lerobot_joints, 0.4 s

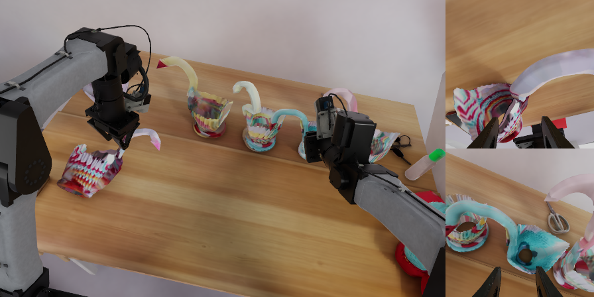R joints 13 99 63 3 7 -14, 489 -214 161, 84 8 -54, 26 -93 27, 39. L joints -6 120 109 -88 1 14, 363 269 128, -16 1 -99, -34 -94 5, 47. Camera -3 -1 715, 57 2 -82, 18 -98 10
{"right_j1.pos": 13.1, "right_j2.pos": 98.9, "right_j3.pos": 63.4, "right_j4.pos": 2.6, "right_j5.pos": 6.7, "right_j6.pos": -14.4, "right_grip.pos": 42, "left_j1.pos": -6.2, "left_j2.pos": 119.8, "left_j3.pos": 108.9, "left_j4.pos": -88.1, "left_j5.pos": 0.6, "left_j6.pos": 14.1, "left_grip.pos": 51}

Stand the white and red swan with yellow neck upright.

{"right_j1.pos": 8.4, "right_j2.pos": 86.2, "right_j3.pos": 61.7, "right_j4.pos": -11.9, "right_j5.pos": 3.3, "right_j6.pos": -9.7, "right_grip.pos": 43, "left_j1.pos": -4.6, "left_j2.pos": 122.1, "left_j3.pos": 109.2, "left_j4.pos": -87.7, "left_j5.pos": 4.0, "left_j6.pos": 19.7, "left_grip.pos": 50}
